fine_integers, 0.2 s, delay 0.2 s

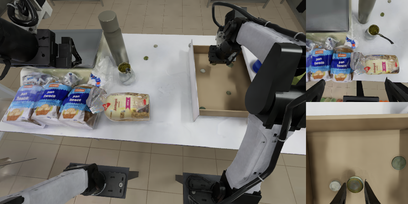R 523 -235 66, 36 -3 -93, -1 -100 3, 26. L 277 257 313, 47 0 -88, 2 -100 1, 92. Camera 52 -1 566, 44 6 -90, 8 -100 -3
52271,-23520,6627,30550,-75,5748,2586,27681,25653,31312,30452,317,7618,9180

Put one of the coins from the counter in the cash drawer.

51567,-24075,4944,30773,229,5892,2184,27684,25653,31329,30450,312,7629,9180
